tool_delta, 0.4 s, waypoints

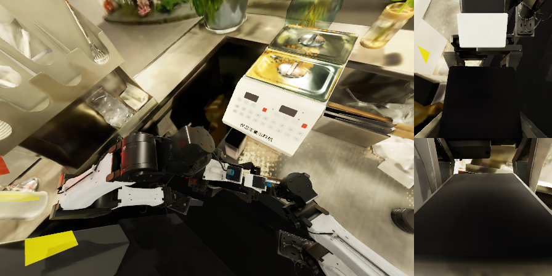R 4 477 89, -97 1 23, 23 -13 96, 76. L -24 413 88, 56 83 -1, -24 15 -96, 76. Camera 734, -14 88 46, 99 16 0

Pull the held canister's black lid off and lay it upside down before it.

R480497500500494507459 L519501466507504504459
